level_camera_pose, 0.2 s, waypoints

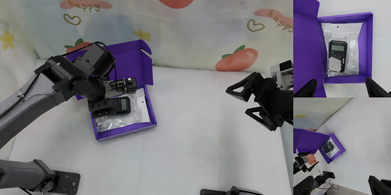R 242 494 190, -46 81 37, 70 59 -41, 92. L -118 621 244, 24 96 13, 21 8 -97, 84. Camera 786, 0 93 38, 100 0 0
R560624298454581537570559459092 L471655311524596513521508403084

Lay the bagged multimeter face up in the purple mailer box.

R560623298454580538570559460092 L470653310525596511520506402084
